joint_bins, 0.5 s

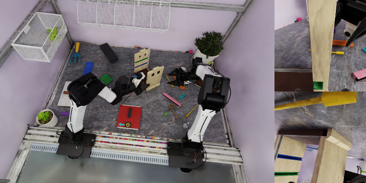R joints -5 118 84 -47 -53 85, 420 -207 87, 17 78 -61, -98 4 -21, 52. L joints -39 118 46 61 16 4, 366 -54 99, 56 -81 -17, -82 -57 0, 40. Camera -160 -30 888, 50 3 -87, 10 -100 2

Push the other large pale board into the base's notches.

128 128 128 128 128 128 150 131 119 116 132 131 129 117
